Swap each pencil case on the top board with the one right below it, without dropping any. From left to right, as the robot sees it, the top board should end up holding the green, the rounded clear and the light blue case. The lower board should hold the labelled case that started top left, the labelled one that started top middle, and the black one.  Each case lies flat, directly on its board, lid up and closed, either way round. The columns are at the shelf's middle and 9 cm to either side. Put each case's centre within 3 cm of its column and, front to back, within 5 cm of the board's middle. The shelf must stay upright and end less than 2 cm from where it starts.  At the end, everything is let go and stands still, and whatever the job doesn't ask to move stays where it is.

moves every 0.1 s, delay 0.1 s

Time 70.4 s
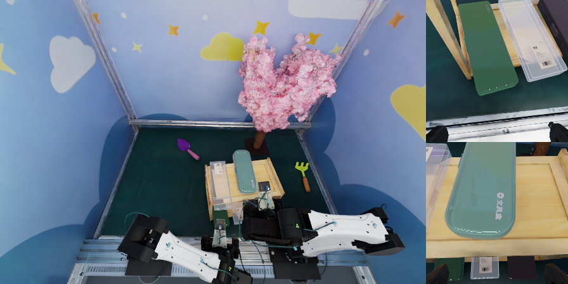C550 R542662317493563578600499509091 L511701292510567574600494493091

R489484507 L503525505499492502500
R490488508498500500500 L502518505499494503500
R490490508 L502514506499495503500
R491492509499501501500 L501512507499495504500
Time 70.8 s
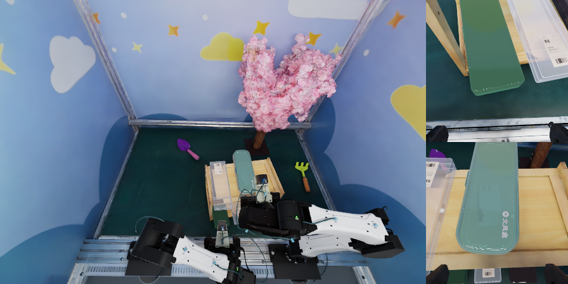C550 R540659320496564577600497508091 L513708294504567574600495499091

R491492508500501502500 L499511507499496504500
R491492507 L498510506500496505500
R490491508500501503500 L498510506500497505500
R490491508500502504500 L498511506500497506500
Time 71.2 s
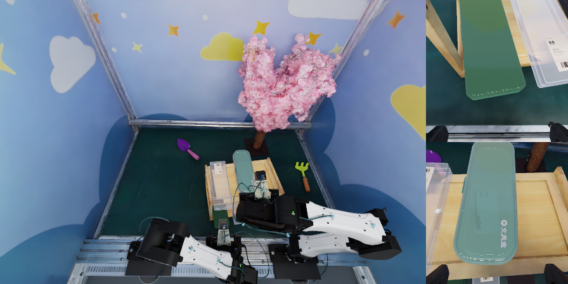C550 R540658323498564577600496506091 L514711296501567575600497501091

R490492507500501504500 L497509505500497505500
R491493504500500504500 L497506503499498504500
R491494502500499504500 L497504502499498504500
R492494501500499504500 L497503501499499504500
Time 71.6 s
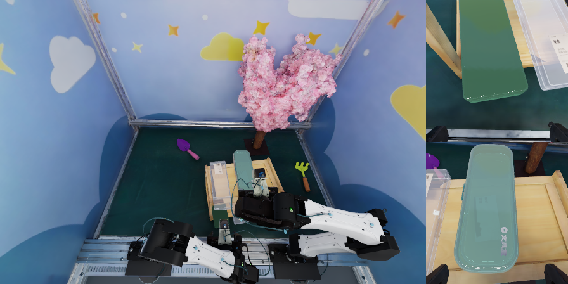C550 R540658324499563577600496505091 L514712297500567575600497503091

R492494501500499504500 L496503501499499504500
R492494501500499504500 L495503501500499504500
R493495501500500503500 L495503501500499504500
R495497501 L496502501500499504500
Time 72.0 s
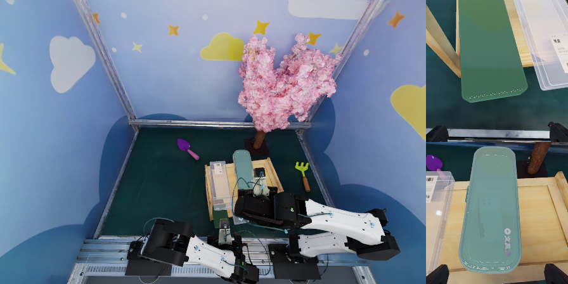C550 R538656324497563577600499505091 L514713297499567574600498503091

R498500500 L496500501500499503500
L497499501
L497499501
hold
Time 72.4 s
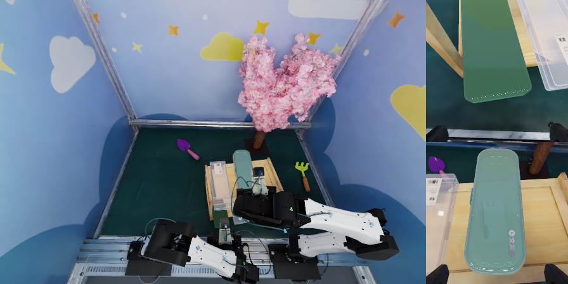C550 R538656324497563577600499505091 L513713297497567574600501504091

hold
hold
hold
R500500502500502500500 L502505505500496499500
R500499504500504500500 L504509510500492498500
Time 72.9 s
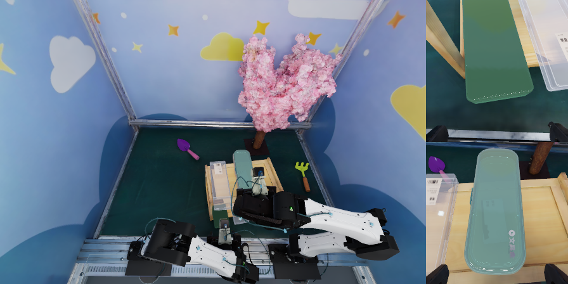C550 R538656324497563577600499505091 L513713298495567574600501506091

R496501506500503501500 L504511512500492498494
R493502507500501501500 L502509512500495498494
R494507509 L500506512500496499500
R493513510500498500500 L500505514500496498500
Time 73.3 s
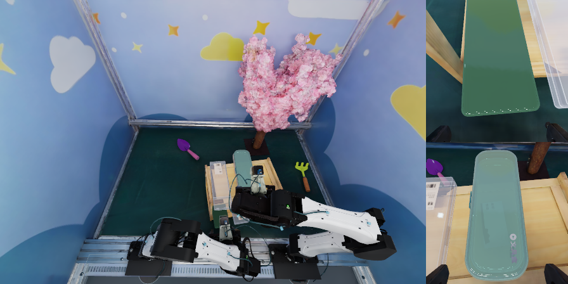C550 R537657327498563577600501502091 L513715302490567574599501513086

R495518510 L500506516500497499500
R497518509499497499500 L500507517500497499500
R497513508 L500508515
R498510507 L500508514
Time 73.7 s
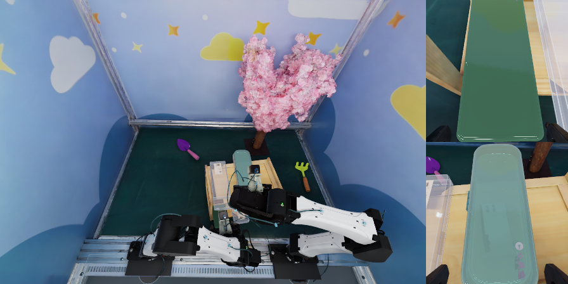C550 R536662329499564577600500502091 L513716307487567573598499519086

R498508505501498500500 L499507510
R499508504 L499506507
R501506502501500499500 L499504504
R504505501 L500501502501502500500
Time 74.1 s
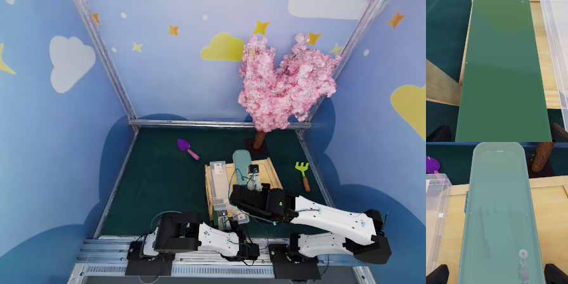C550 R536664331498564577600500502091 L511718310485567572598501519086

R504504500 L501500502
R504503500 L502499502
R503502500500500499470 L502499502501502500468
R503501501501500499470 L501499501501502500468
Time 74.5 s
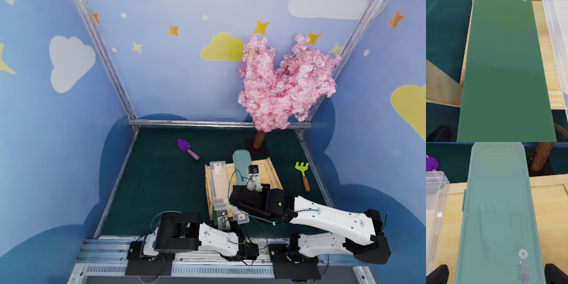C550 R536664331499564577600499502076 L511718310485567572598501519071

R503501500501500499483 L501498501501501500484
R504501500501500499487 L501498502501501500485
R506497499501501499487 L502494500502501500485
R508493498502502498487 L502491498503500501485
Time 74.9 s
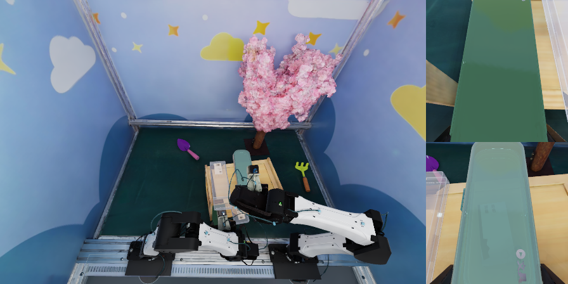C550 R537664331498564577600500502075 L511718310485567572598502519070

R506490497502502498490 L504490496503500500490
R504487498503501499490 L506489494504501500490
R502484498503501500490 L505491493504501500490
R499483499504500501490 L505492492504502501490
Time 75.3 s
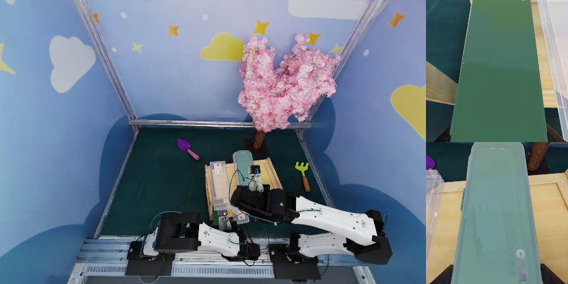C550 R538664330500565576600498501075 L513716309486567573598500518070

R497481499504500502490 L505492494504502501490
R497482500504500502490 L504493495504501501490
R497484501504501502490 L502493497504501501490
R498487502504501501490 L501495499504500501490
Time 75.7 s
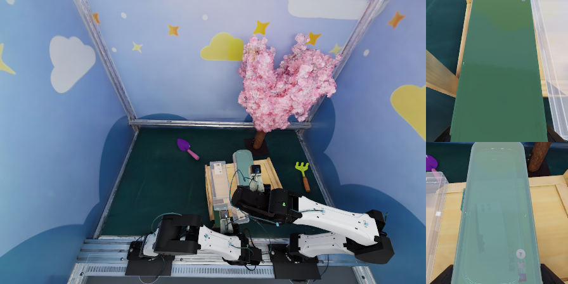C550 R538661329499564576600499502075 L514715307487567573599500517070

R498489502504501501490 L500495500504500501490
R498489502504501501490 L500495501504500501490
R498489502504501501490 L501495501504500501490
R498489502504501501490 L501495501504500501490
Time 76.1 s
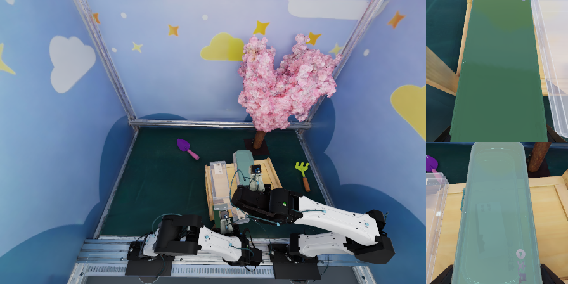C550 R538660329499564577600499502075 L514715306487566574599501517070

R498491502504501501490 L501496501503500501490
R499495502503501500490 L499497501
R500498502 L499498501
hold
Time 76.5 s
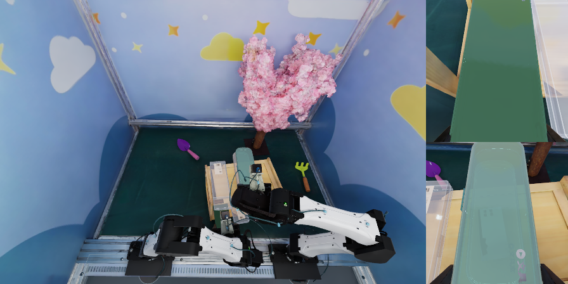C550 R537659329499562579600499502075 L514714307486565575599501517070

hold
hold
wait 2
R505500497499500499490 L499493497505502503490
R511500495 L497486495511504507490
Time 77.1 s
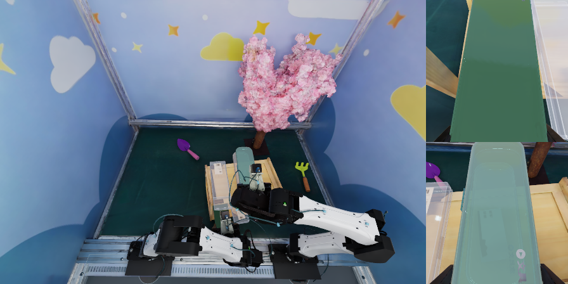C550 R538659329500562579600498501075 L514713306486563577599502516070

R514499493499499499490 L498480491512508509490
R515498492 L497476491511509509490
R515500492 L496472491508509507490
R515503492 L497470491507508505490
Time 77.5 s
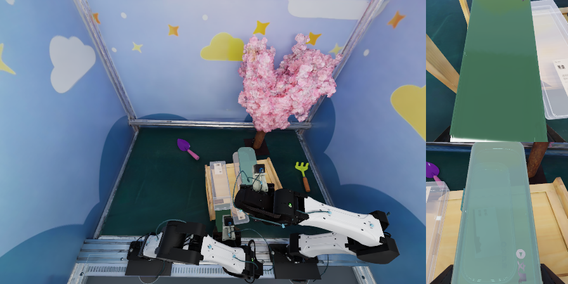C550 R540657328499561579600500502075 L515709302490554583599508507070

R518507491498499498490 L498469489505509505490
R521508490498499498490 L498467488503510504490
R526509488498499498490 L499467486499511502490
R528509486498498498490 L499468484497512501490
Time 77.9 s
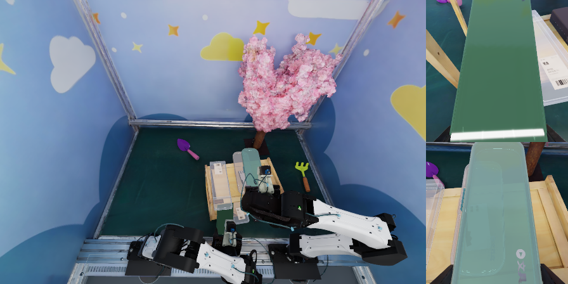C550 R545656325498562579600500503075 L515703298496551586599512498070

R533513484497498498490 L500470480493514500490
R537516482497497497490 L500473477490516500490
R536522483496497497490 L499475476487519500490
R533527484496496496490 L497479475485520501490
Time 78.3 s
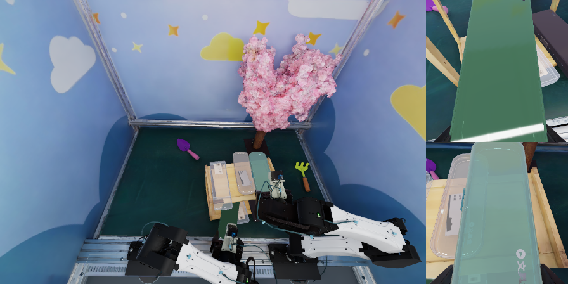C550 R555658320494562578600502506075 L516693291511555583598510481070

R518524492497496497490 L497486478486518501490
R504518497497496498490 L498491481487515501490
R497514500498497499490 L499496484488514502490
R494516501498498499490 L499497484489513501490
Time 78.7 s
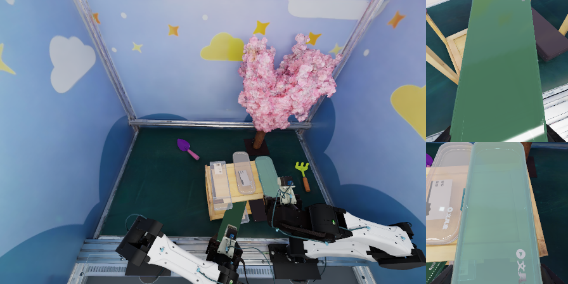C550 R560661319492561578600502508075 L514687285523564574593509464070

R496521499496498499490 L499496484489513500490
R497522498495498500490 L500494483488514500490
R497521497495498500490 L500494484488514500490
R497519496495498500490 L500493484489514499490
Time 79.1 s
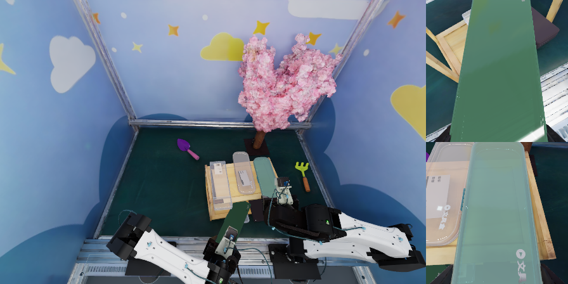C550 R559665320494562578600500508075 L514685282529568567588508454070

R499515496496498499490 L499493483489514499490
R501512497496499499490 L499493482490514499490
R501511497496499499490 L498491484490513499490
R501511497496499499490 L497490485491513500490
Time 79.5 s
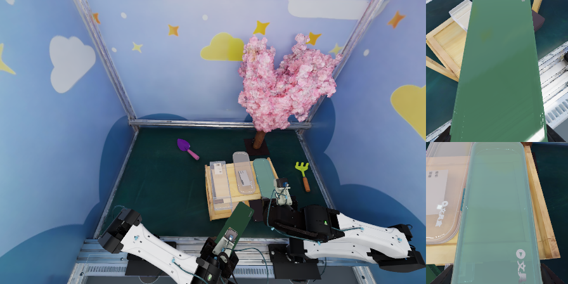C550 R559666320494563578600500508075 L512682279535573559581507442070

R500511497496499499514 L495487487493512500490
R500511496496498499512 L494485488494512500490
R501511496496498499509 L493481490495511499490
R501510496496498498500 L494476492496510497490
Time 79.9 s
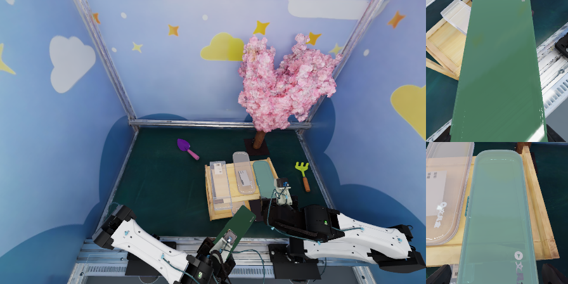C550 R560667320494563577600500508087 L509679277538574555576509435070

R503504496497500498500 L495472494497509495490
R505496496498501498500 L496470495497508494490
R505488494 L495469497498506494490
R504478493 L495468499499505494490
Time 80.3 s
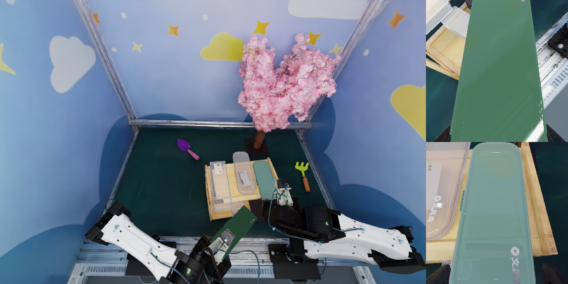C550 R561666318495565576600499508087 L506671276543574552571508430070

R500473492499498501500 L491463504501502492490
R499473493499495501500 L488457510503500490490
R492478495500496504506 L483459522503496490490
R484481495501498507506 L480465531502492490490
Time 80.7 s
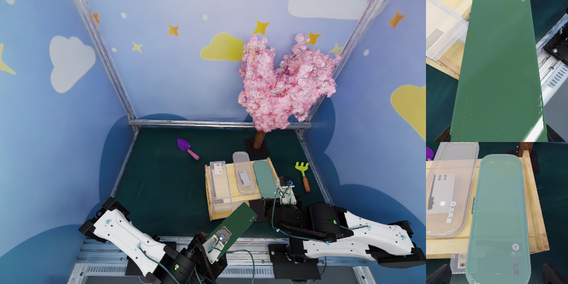C550 R559658317489565576599504512090 L502661279546570554571508430070

R485488496501499505500 L484476527501493492490
R478492496501500505500 L484484530500491493490
R473492496502501505500 L485489533498490494490
R469491495503500506500 L484492535498489494490
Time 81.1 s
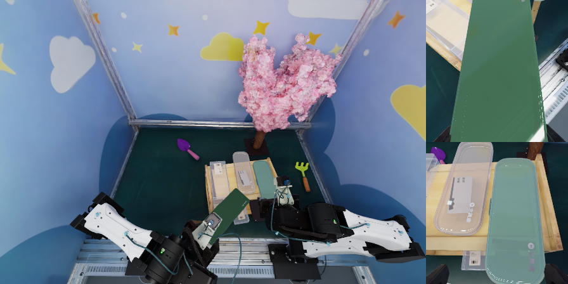C550 R553658315486565574599505514091 L497657288543568559577507437070

R465491494504500506500 L483495537497489495490
R464492494504501506500 L484498536497489495490
R465491494504501507500 L487499534497489494490
R465492494504502507500 L488500532496490494490
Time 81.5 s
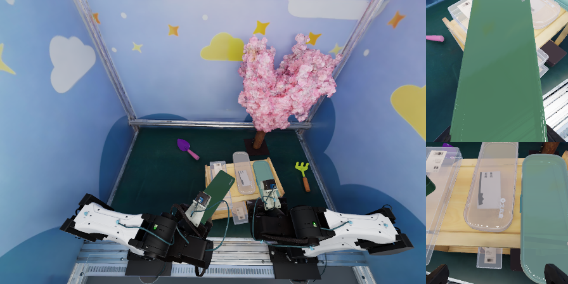C550 R541659313484565574598505517091 L489655303532567567587507451070

R466493493504501506500 L490500531496491493490
R464493492504501506500 L490500533497490493490
R474492495504501505500 L498500521497495493490
R475492495504501505500 L500499521498496493490
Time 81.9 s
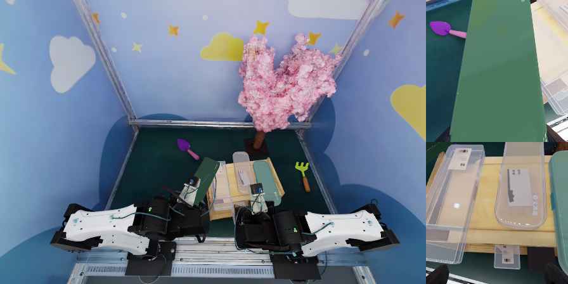C550 R530660310482564575598507518091 L482655316519568571594507467070

R474492494504501505500 L499499524498495492490
R471493493504501504500 L496499529499492491490
R474495494504501503500 L498497525500494491490
R480495495504501502500 L502496519500497491490
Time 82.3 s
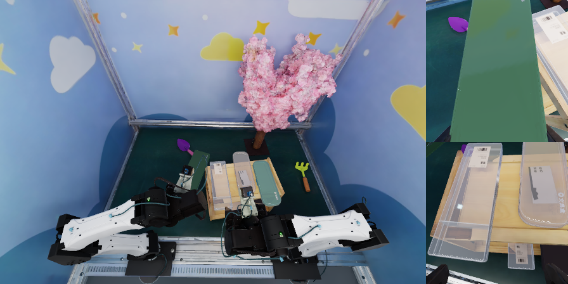C550 R522661308481563575598507518091 L476656324510569572597508479070

R485494496504500502500 L504496516501498491490
R487493497504500502500 L504496514501498491490
R490493498504500501500 L506496512501499491490
R491493498503500501500 L507496510502499490490
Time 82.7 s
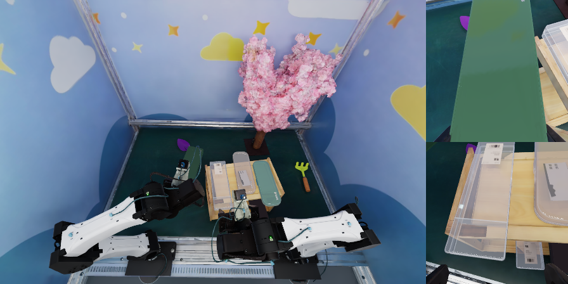C550 R518662306481563575598507519091 L473657328505569572599509485070

R492493498503500501500 L508496509502500490490
R492494498503500501500 L508496509502500490490
R492494497503500501500 L507495510502499490490
R492495497503500500500 L507494510502499490490
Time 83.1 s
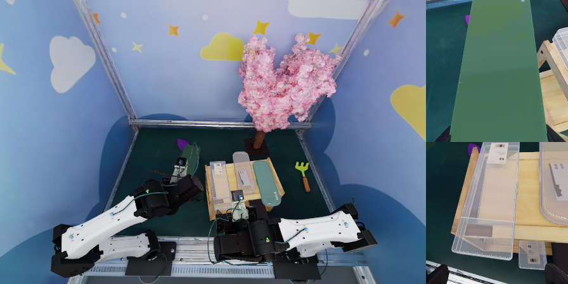C550 R516662306481563575598507520091 L471657331502569572599509489070

R494494498503500501500 L510494507502501491490
R496494499503500501500 L512494505502502491490
R498493500503500501500 L514494504503503491490
R498493500503500501500 L514494504502503490490
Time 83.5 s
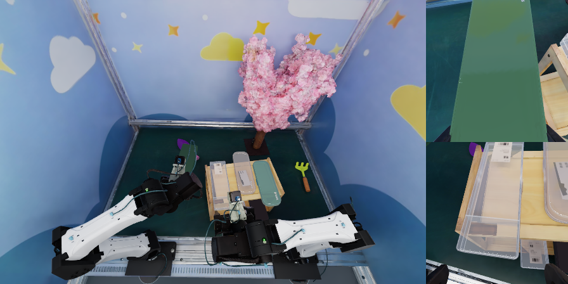C550 R515662305481563575598506520091 L470657331501569572599509491070

R498493500503500501500 L514494504503503490490
R498493500503500501500 L514494504503503490490
R498494500503500501500 L512494504503502491490
R499496501 L510495504502501493490
L507496503502501495490
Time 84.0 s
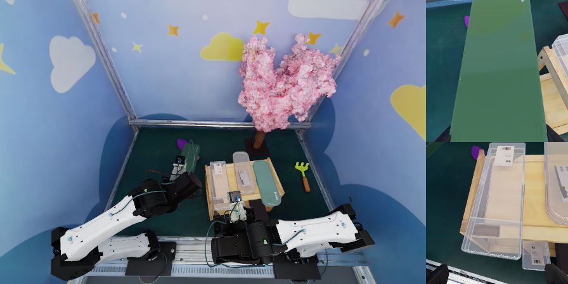C550 R515660305479561577598507520091 L473656332506568573599503489070

L505497502501500497490
L502498501
L501499501
hold
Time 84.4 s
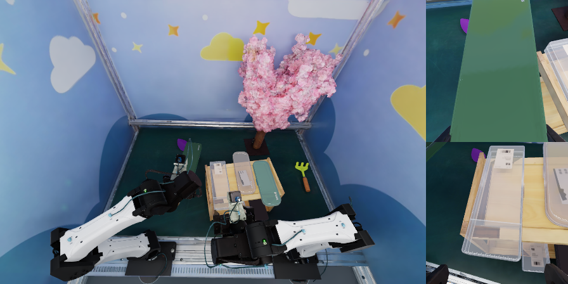C550 R515660305480560577598507520091 L474656332508568573599501488070

hold
hold
R497501503501508500500
R494500506503516501500
R492507508503515497500
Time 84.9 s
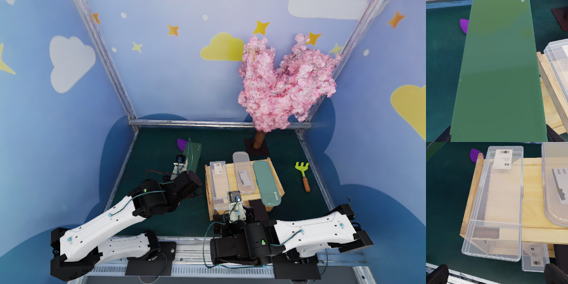C550 R513660306484560578599507515091 L474656332508568573599501488070

R496514510502511494500
R501514511501505493500
R500511512501502495500
R499510511
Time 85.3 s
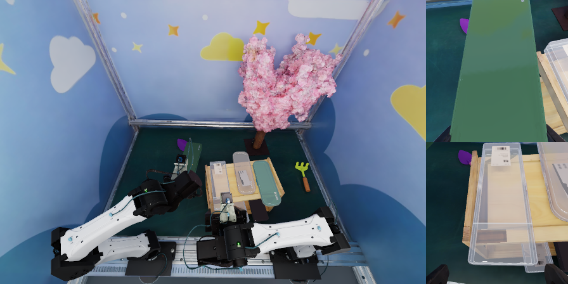C550 R510664308493559580600502507091 L474656332508568573599501488070

R498513510500500499500
R499515509
R501515508
R501511507
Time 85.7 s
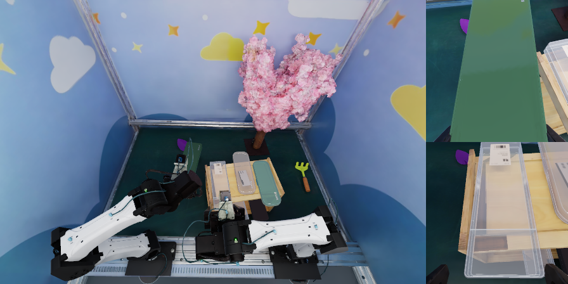C550 R510667310494559580600501507091 L474656332508568573599501488070

R502509506
R504505505500500499500
R507503504
R507502504
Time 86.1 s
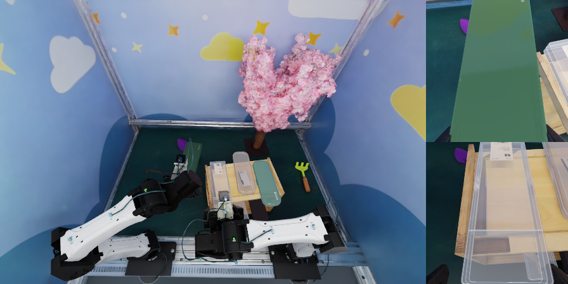C550 R509669311494559580600501507091 L474656332508568573599501488070

R507502504
R506500504
R506500503
R506500503
R506500503
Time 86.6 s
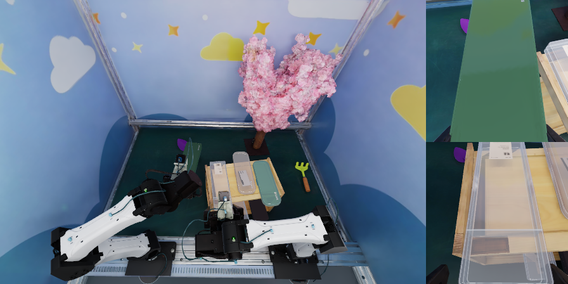C550 R510670311494559580600500507091 L474656332508568573599501489070

R505499503
R502499502
R500500500500500499466
R500501500500500499466
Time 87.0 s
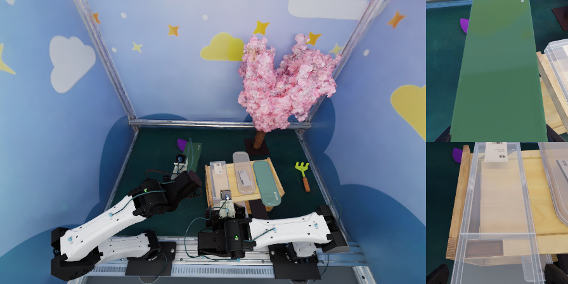C550 R511669312494559580600501507073 L474656332508568573599501489070

R500501500500500499482
R501501500500500499487
R504496499501501498487
R507492498502502498487
R506485496502501499490
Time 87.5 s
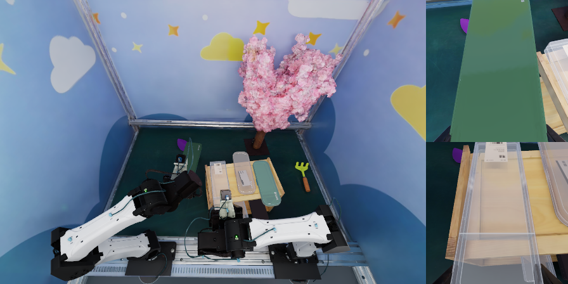C550 R512669312496559581600499506071 L474656332508568573599501489070

R503478494502500501490
R499479495
R499485496
R500491498
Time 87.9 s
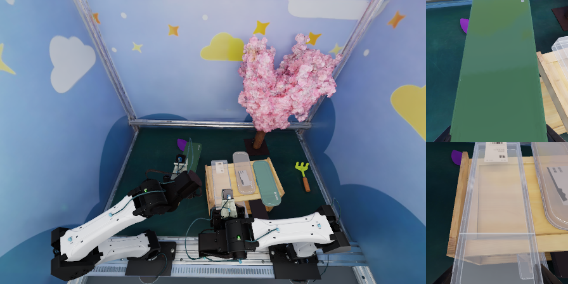C550 R513665311495559581600499507071 L474656332508568573599501489070

R500493499
R499493499
R498493499
R498493499
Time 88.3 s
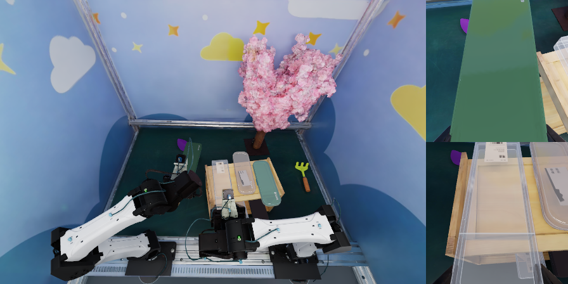C550 R513665310495559581600499506071 L474656332508568573599501489070

R498495500
R499498501
hold
hold
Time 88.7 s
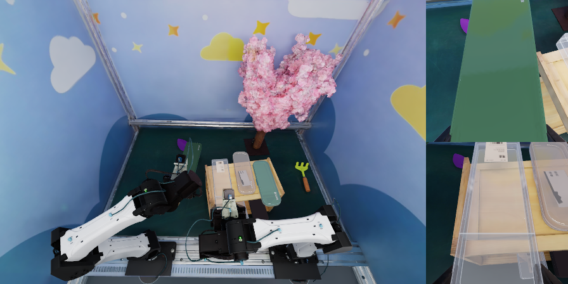C550 R513663310495558582600501506071 L474656332508568573599501489070

hold
hold
hold
hold
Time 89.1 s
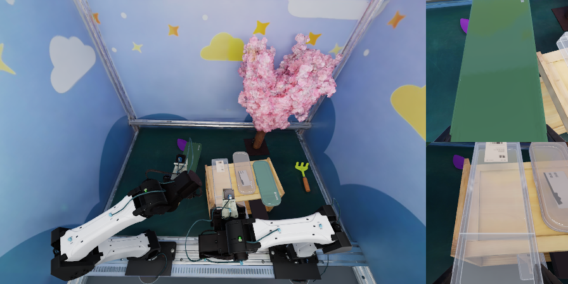C550 R513663310495557582600500506071 L474656332508568573599501489070

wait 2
R504497493501494500490
R508495486501489500490
R516493476500482500490
R523489470499477501490
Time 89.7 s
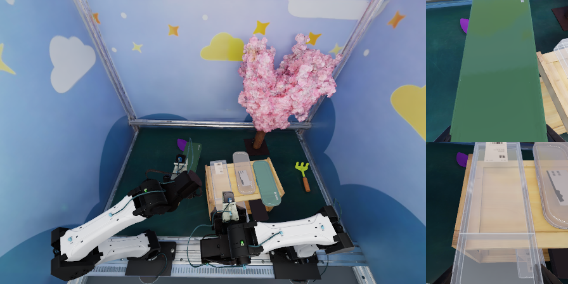C550 R514663306489557581599498515071 L474656332508568573599501489070

R526490468499475502490
R526494468498474501490
R525499469498475499490
R524502470498475498490
